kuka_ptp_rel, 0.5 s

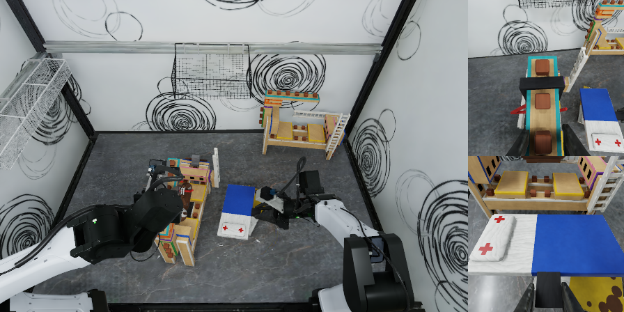R joints 5 82 44 -26 -55 -62, 275 -144 129, 18 83 -52, 98 -19 5, 24. L joints -64 68 72 -50 -47 -36, 236 101 321, 87 -11 -47, -13 -99 0, 32. Camera -131 -49 897, 64 -2 -77, -1 -100 1

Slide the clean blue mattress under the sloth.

R: PTP_REL {A1 0.37, A2 0.20, A3 -0.02, A4 0.68, A5 0.21, A6 0.58}
R: GRIP(0.0)
L: GRIP(0.0)
